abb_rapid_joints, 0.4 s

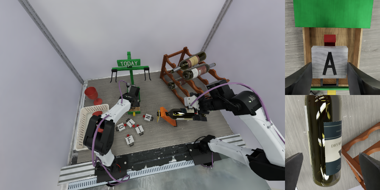R joints 20 61 80 -80 -19 -59, 186 -210 263, 32 47 -82, 95 -18 27, 87. L joints -31 104 72 -26 -14 -21, 379 118 71, 55 -5 -83, -9 -100 0, 50. Camera -27 107 824, 53 -8 -84, -17 -99 -1
T_ROB_R: MoveAbsJ [19.9,60.8,80.0,-79.8,-19.0,-58.7], vmax, fine, tool0;
T_ROB_R: g_MoveTo 87.1;
T_ROB_L: MoveAbsJ [-30.5,104.2,72.2,-26.5,-14.0,-20.7], vmax, fine, tool0;
T_ROB_L: g_MoveTo 49.5;

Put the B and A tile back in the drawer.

T_ROB_R: g_MoveTo 88.0;
T_ROB_L: MoveAbsJ [-30.5,103.3,72.5,-26.1,-14.0,-20.9], vmax, fine, tool0;
T_ROB_L: g_MoveTo 42.3;
